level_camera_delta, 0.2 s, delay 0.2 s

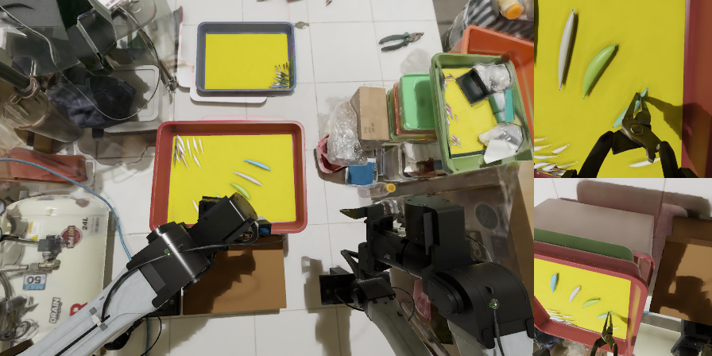R 189 510 -30, -43 88 21, 6 26 -96, 92. L -87 554 12, 5 95 32, -8 32 -95, 59. Camera 912, 3 98 17, 100 -3 0

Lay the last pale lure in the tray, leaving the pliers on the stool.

R500500500500500500501 L505486505503500497495
